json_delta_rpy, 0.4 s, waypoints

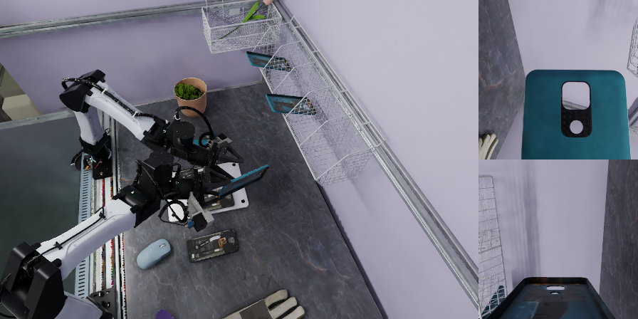R 407 -89 238, 95 -9 -30, -30 0 -95, 76. L 460 -21 209, 82 -51 -25, 31 2 95, 92. Camera 352 -465 929, 15 55 -82, 97 -26 0

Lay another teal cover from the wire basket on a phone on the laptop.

{"right": {"position": {"x": -3.1, "y": -4.7, "z": 3.8}, "rotation": {"roll": -0.1, "pitch": -0.3, "yaw": -0.5}, "grip": 0.66}, "left": {"position": {"x": 1.4, "y": -1.8, "z": 6.0}, "rotation": {"roll": -0.9, "pitch": -0.6, "yaw": 1.2}, "grip": 1.00}}
